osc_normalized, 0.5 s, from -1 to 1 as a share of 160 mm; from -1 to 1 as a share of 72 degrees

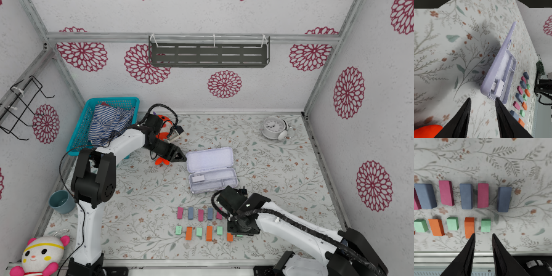R 148 -170 50, 13 1 -99, -6 -100 -2, 29. L 431 50 70, 0 -72 -69, -62 -54 57, 42. Camera -111 -50 875, 63 -1 -78, -1 -100 0

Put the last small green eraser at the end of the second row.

[0.008, -0.012, 0.164, -0.008, 0.009, 0.000, 0.36, -0.026, 0.094, 0.098, 0.000, 0.000, 0.000, 0.08]
